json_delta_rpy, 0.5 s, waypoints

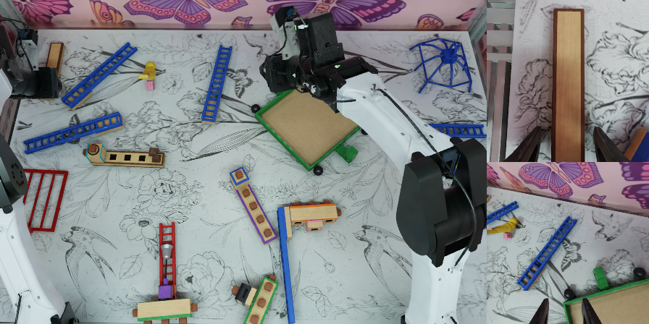R 525 -53 149, 56 46 -69, 40 -88 -26, 31. L 572 467 20, 50 0 -87, 1 -100 1, 54. Camera 3 2 866, 40 0 -92, 0 -100 0

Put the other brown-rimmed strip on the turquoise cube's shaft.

{"right": {"position": {"x": 0.0, "y": 0.0, "z": 0.2}, "grip": 0.35}, "left": {"position": {"x": 1.9, "y": -0.3, "z": -1.0}, "rotation": {"roll": 0.5, "pitch": -0.1, "yaw": 0.1}, "grip": 0.60}}
